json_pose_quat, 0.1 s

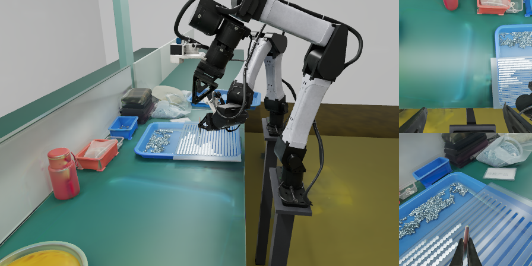R 309 -54 74, 79 -45 -41, -58 -78 -26, 3. L 275 274 302, 46 -1 -89, 0 -100 2, 92. Camera 173 1017 527, 12 -90 -41, -99 -13 0
{"right": {"position": [0.309, -0.054, 0.074], "rotation": [0.064, 0.773, -0.328, 0.539], "gripper": 0.003}, "left": {"position": [0.275, 0.274, 0.302], "rotation": [0.007, 0.971, 0.004, 0.239], "gripper": 0.092}}

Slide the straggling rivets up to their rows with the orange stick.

{"right": {"position": [0.310, -0.037, 0.078], "rotation": [0.048, 0.776, -0.323, 0.540], "gripper": 0.000}, "left": {"position": [0.275, 0.274, 0.303]}}
